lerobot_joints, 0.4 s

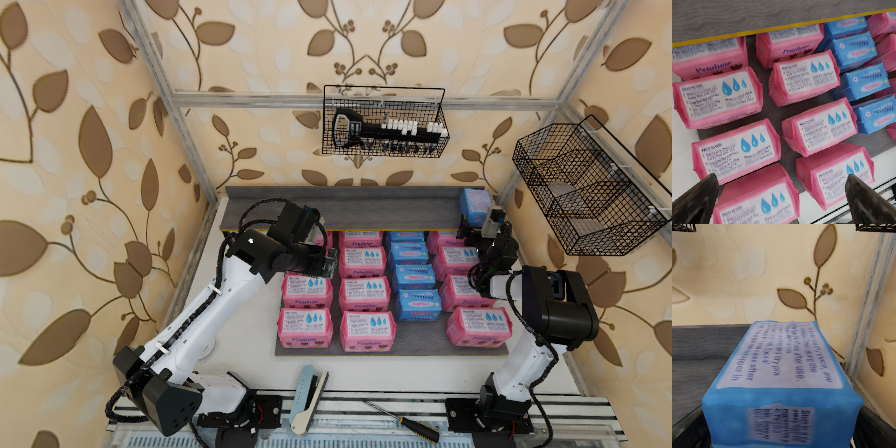R joints -8 107 44 63 -3 0, 499 -369 173, 100 -9 0, -9 -100 0, 92. L joints -32 77 83 -62 3 -18, 280 121 262, 46 -34 -82, -31 -93 21, 92. Camera -123 69 882, 64 1 -77, 1 -100 0
{"right_j1.pos": -8.3, "right_j2.pos": 106.6, "right_j3.pos": 43.6, "right_j4.pos": 63.4, "right_j5.pos": -3.0, "right_j6.pos": -0.4, "right_grip.pos": 99, "left_j1.pos": -31.7, "left_j2.pos": 76.5, "left_j3.pos": 83.3, "left_j4.pos": -61.6, "left_j5.pos": 2.7, "left_j6.pos": -18.1, "left_grip.pos": 99}

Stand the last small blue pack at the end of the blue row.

{"right_j1.pos": -8.1, "right_j2.pos": 108.4, "right_j3.pos": 46.2, "right_j4.pos": 62.5, "right_j5.pos": -2.3, "right_j6.pos": -0.4, "right_grip.pos": 100, "left_j1.pos": -31.7, "left_j2.pos": 76.5, "left_j3.pos": 83.3, "left_j4.pos": -61.6, "left_j5.pos": 2.7, "left_j6.pos": -18.1, "left_grip.pos": 100}
